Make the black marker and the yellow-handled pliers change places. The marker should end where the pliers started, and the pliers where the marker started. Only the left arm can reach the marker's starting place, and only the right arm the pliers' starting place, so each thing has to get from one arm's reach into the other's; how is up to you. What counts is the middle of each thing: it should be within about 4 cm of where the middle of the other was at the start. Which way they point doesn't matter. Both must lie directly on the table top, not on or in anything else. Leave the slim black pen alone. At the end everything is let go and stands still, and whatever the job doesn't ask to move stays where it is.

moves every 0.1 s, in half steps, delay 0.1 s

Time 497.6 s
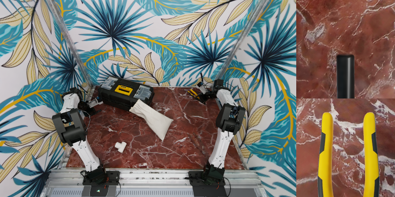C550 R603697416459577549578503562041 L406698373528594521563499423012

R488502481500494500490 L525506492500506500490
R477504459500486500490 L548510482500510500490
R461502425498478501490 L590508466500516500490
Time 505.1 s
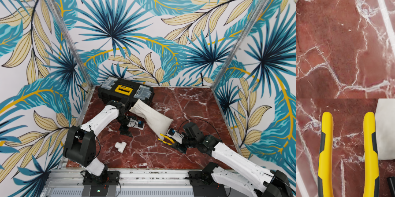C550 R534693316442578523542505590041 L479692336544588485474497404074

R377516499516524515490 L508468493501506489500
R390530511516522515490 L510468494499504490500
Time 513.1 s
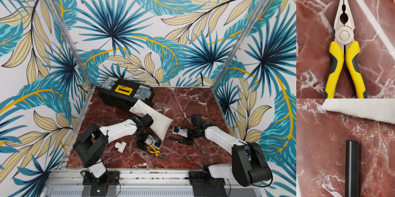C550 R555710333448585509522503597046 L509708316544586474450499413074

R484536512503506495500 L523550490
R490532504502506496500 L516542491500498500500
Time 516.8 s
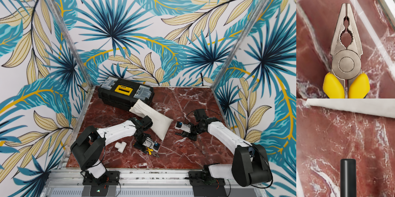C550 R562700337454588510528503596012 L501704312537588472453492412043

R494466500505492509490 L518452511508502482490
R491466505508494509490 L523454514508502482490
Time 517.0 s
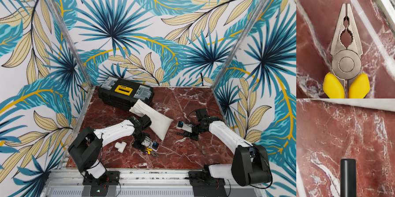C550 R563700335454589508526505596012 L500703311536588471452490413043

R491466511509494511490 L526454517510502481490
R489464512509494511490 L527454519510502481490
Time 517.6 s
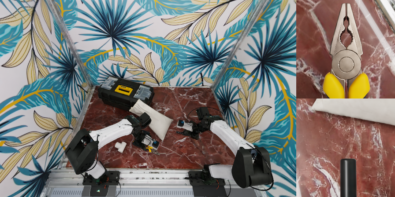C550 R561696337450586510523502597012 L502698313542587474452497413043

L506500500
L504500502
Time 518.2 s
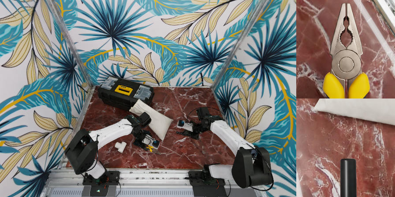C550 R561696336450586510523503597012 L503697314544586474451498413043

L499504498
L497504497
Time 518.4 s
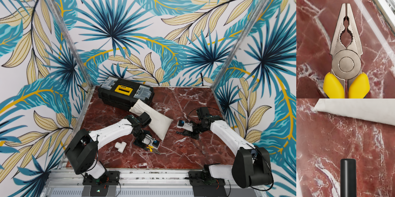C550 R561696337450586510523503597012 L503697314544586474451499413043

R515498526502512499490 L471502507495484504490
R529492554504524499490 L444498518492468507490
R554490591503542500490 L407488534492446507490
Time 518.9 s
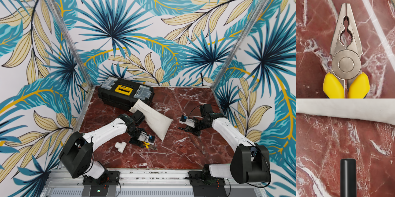C550 R568693347452585519539501592012 L492695320549586485473498404043

R589498640500568497490 L368470547494420505490
R593498645499572498490 L367474548494418505490
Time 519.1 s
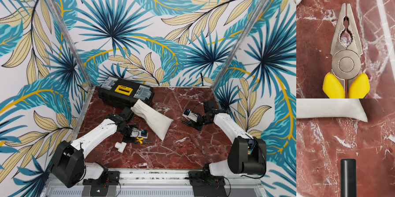C550 R575693357455585527553502585012 L481691325552585497495499400043

R595498648499574498490 L365480550491418505490
R598500645499574498490 L362484552491418505490
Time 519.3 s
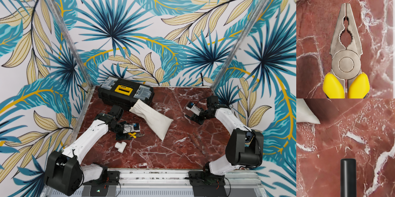C550 R582692369460585534567502574012 L470688331552585509518500402043

R600500644497576497490 L362486555493416504490
R600504644497578497490 L360484559495416504490
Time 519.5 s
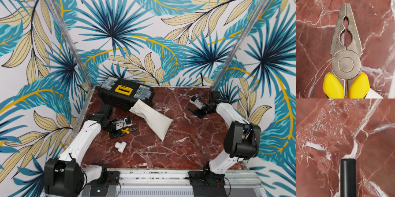C550 R589691380467586540579502561012 L459687335549585519540497409043

R601506645499578498490 L358478566500416506490
R593522642499572498490 L356474573502414506490
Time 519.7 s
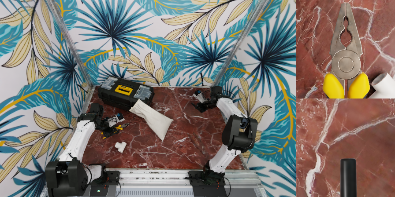C550 R596691391475586545589502546012 L448686339544585529560496420043

R587534642499566498490 L352478580502412506490
R573558628497546497490 L347488584502410506490
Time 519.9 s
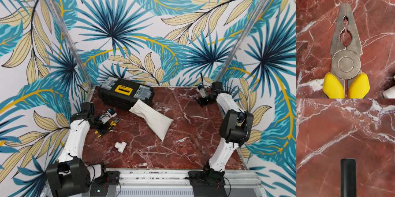C550 R602692403482586548595502532012 L437684344536585539576497436043

R562576616497532497490 L340494588504408507490
R544586584496520495490 L337502593507406508490
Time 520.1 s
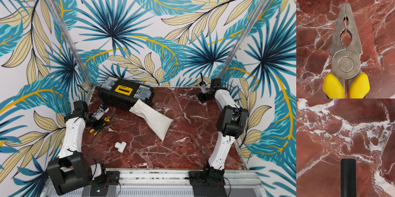C550 R607696414486585550597502524012 L426684349527585545589496454043

R532590560495514497490 L335506600509404511490
R517578538495508497490 L350528608512422511490
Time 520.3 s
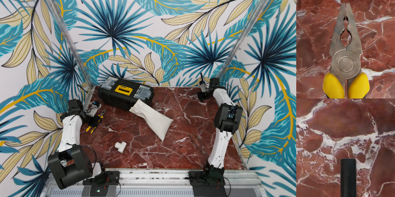C550 R609703419487586549598503521012 L415686355516586549597496475043

R511564533499506496490 L365544613513440512490
R507552523500506497490 L390574605511460512490
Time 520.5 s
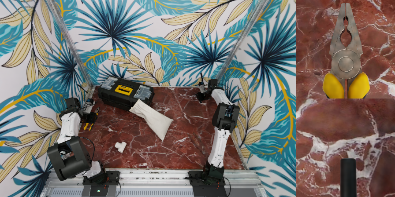C550 R609708420487587548598503521012 L407690362509586551599496491043

R506544522502506496490 L410592595506474510490
R506538522503504495490 L434586579505482512490
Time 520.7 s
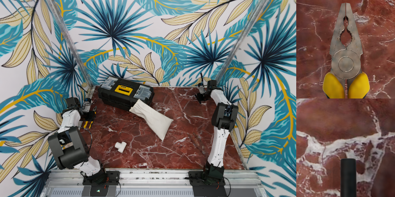C550 R610710421487587547598504520012 L402699367506586550600494497043

R504536523503504495490 L449576566505488512490
R506530519503504495490 L461552556509490513490
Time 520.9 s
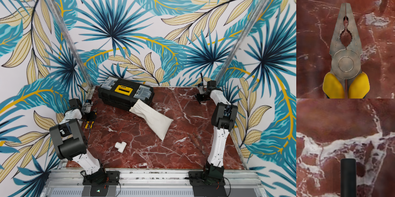C550 R610712421487587547598504520012 L399708371506587548600493499043

R505524517503504495490 L470540548509492513490
R506520516503504495490 L473532539506494513490
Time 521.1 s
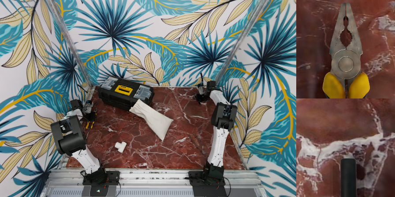C550 R610713421487587547598504520012 L398711373505587550600494501043

R506518513502504496490 L480534531502494511490
R508518515502504496490 L486534523499496508490
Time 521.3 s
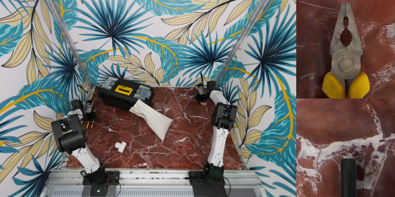C550 R610712422487587547598504520012 L397713375505586550600494501043

R506520513502504496490 L486530520499496508490
R505520509502504496490 L485518519501496510490
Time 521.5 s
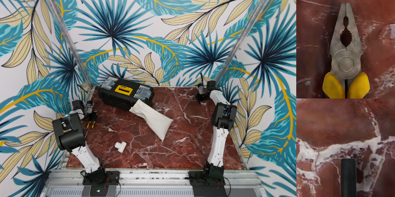C550 R610713423488587548598503520012 L398716375505587549600494501043

R502514506 L483510517501496510490
R500506503 L485506516502496511490
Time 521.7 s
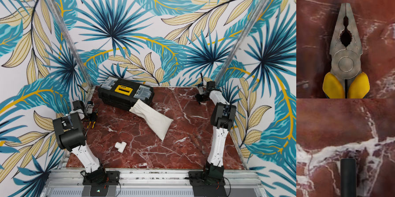C550 R611714423489587549598502518012 L398716375505587549600494501043

R496506498 L483506515501496510490
R495508494 L483506515501496510490
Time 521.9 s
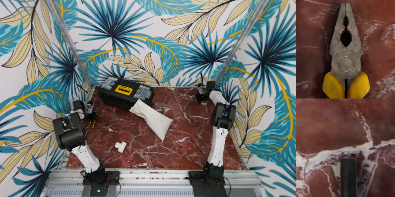C550 R612714424490586550598501518012 L398716375505587549600494500043

R493508492 L485506513501496510490
R495506494 L485504513502496509490
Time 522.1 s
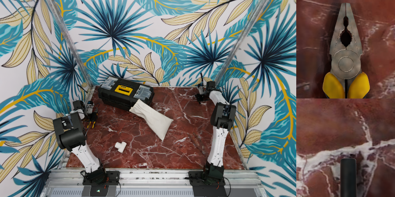C550 R612715424490587549598501518012 L397717376503587549600495501043

R495502497 L489500512502496506490
R495502494 L491500508
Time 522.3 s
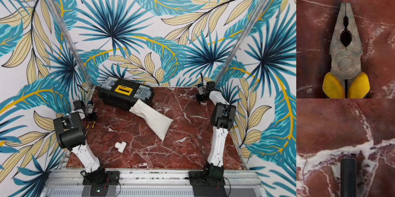C550 R611715424490586549598501518012 L396717377501587549600497502043

R496502495 L495500504
R498502494
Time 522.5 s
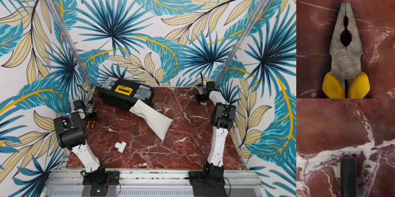C550 R611715424490586550598501518012 L395717377500587550600498503043

R498502494
R498502494
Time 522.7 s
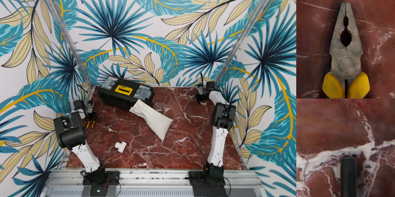C550 R611715424490586550598501518012 L395717377500587550600498503043

R498502494
R498502494496500501528 L502500499500502500528
R498502494497500500528 L502500499500500500528
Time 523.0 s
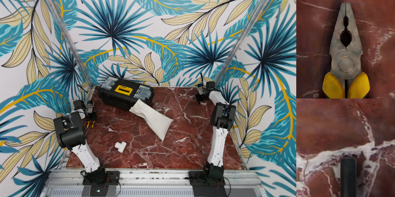C550 R611715424490587549598501518017 L395717377500587550600499503045

R499500496497500500522 L502498499500502500525
L505504493
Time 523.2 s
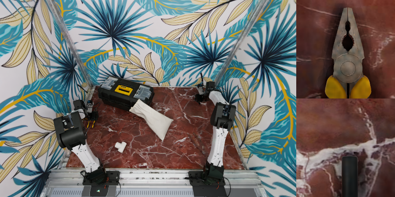C550 R611715423490587549598501518038 L395717378499586551600499503070

L506504492
L506504492
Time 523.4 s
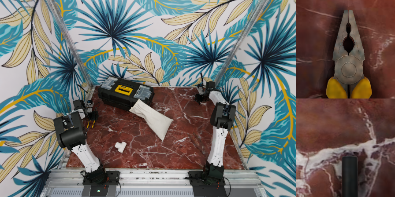C550 R611715423490587549598501518039 L395717378499586551600499503070

L506504492
R499480477494500502500 L512486465489502494500
R500462455490498504500 L520468437482502489500
R504418438491498502500 L516422427488502492500
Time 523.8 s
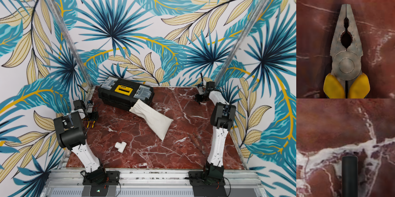C550 R611715422490588547598502518039 L397717375502588547600497502070

R509378431 L507380430
R518352457510500499500 L493374447505500503500
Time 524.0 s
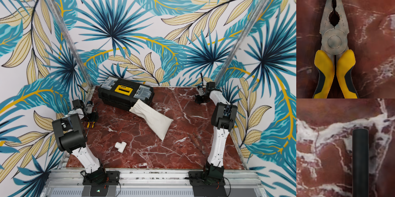C550 R609712414488591540598505518039 L397708370502589546600496502070

R523344480521500497500 L490388464510500505500
R524388494521500497500 L496438474
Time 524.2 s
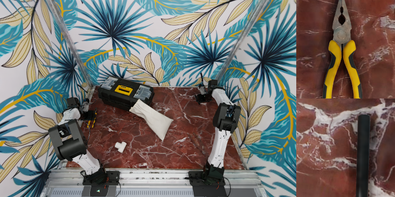C550 R609700412489590542598504518039 L396697369499586551600499502070

R521432500514500498500 L501476480
R517464504510498499500 L501496486
